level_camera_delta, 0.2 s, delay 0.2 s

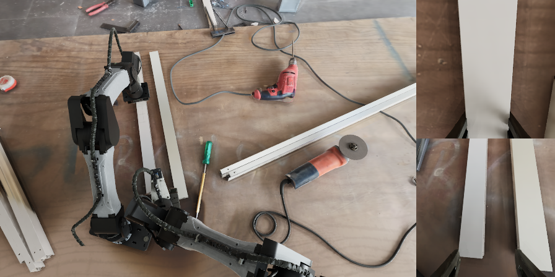R -158 741 144, -27 76 59, 95 14 26, 62. L -288 797 549, -6 97 22, 97 1 23, 41. Camera 814, 0 91 42, 100 0 0

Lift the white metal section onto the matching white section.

R487516507500498499499 L501500500500494500459
